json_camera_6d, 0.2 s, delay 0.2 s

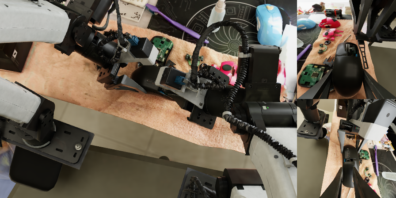R 53 -17 666, -67 -19 72, 34 -94 7, 23. L -6 -46 732, 79 45 43, -31 88 -35, 62. Camera 720, 0 -36 -93
{"right": {"position": [0.053, -0.017, 0.666], "rotation": [-0.661, -0.290, -0.692, 0.338, -0.938, 0.070], "gripper": 0.023}, "left": {"position": [-0.006, -0.046, 0.732], "rotation": [0.534, -0.141, -0.834, -0.314, 0.882, -0.350], "gripper": 0.062}}

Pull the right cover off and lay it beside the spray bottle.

{"right": {"position": [0.054, -0.019, 0.667], "rotation": [-0.664, -0.288, -0.691, 0.343, -0.937, 0.060], "gripper": 0.018}, "left": {"position": [-0.006, -0.046, 0.732], "rotation": [0.534, -0.141, -0.834, -0.314, 0.882, -0.350], "gripper": 0.049}}
